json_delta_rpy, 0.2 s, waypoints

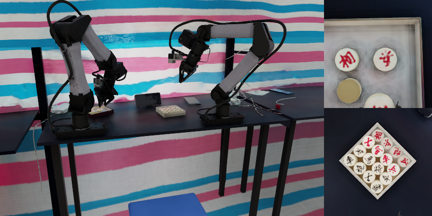R 142 -160 177, 26 36 -90, 80 -59 0, 33. L 239 223 51, 42 25 -87, 46 -89 -3, 24. Camera -940 205 377, 93 -23 -29, -24 -97 0

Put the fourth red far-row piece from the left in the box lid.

{"right": {"position": {"x": 0.1, "y": 7.2, "z": -10.4}, "rotation": {"roll": 0.3, "pitch": 0.0, "yaw": 0.4}, "grip": 0.35}, "left": {"position": {"x": 6.0, "y": -1.8, "z": -7.5}, "rotation": {"roll": -0.7, "pitch": -0.6, "yaw": 0.1}, "grip": 0.20}}
